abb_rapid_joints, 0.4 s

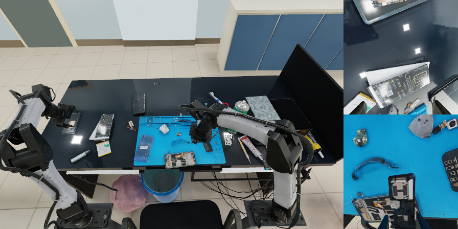R joints 43 116 97 -58 -5 57, 311 -86 90, 10 22 -97, -21 -95 -23, 27. L joints 24 110 98 -59 16 -55, 420 534 142, 39 -12 -91, 89 -21 41, 67. Camera -126 17 821, 64 1 -77, -1 -100 -2
T_ROB_R: MoveAbsJ [43.4,116.2,96.6,-57.9,-4.8,56.6], vmax, fine, tool0;
T_ROB_R: g_MoveTo 26.8;
T_ROB_L: MoveAbsJ [23.8,110.5,97.7,-58.9,15.7,-55.4], vmax, fine, tool0;
T_ROB_L: g_MoveTo 66.8;

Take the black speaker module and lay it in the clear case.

T_ROB_R: MoveAbsJ [40.2,109.4,88.9,-40.9,-23.7,54.9], vmax, fine, tool0;
T_ROB_R: g_MoveTo 24.2;
T_ROB_L: MoveAbsJ [18.1,93.3,72.7,-42.8,41.6,-47.5], vmax, fine, tool0;
T_ROB_L: g_MoveTo 57.8;
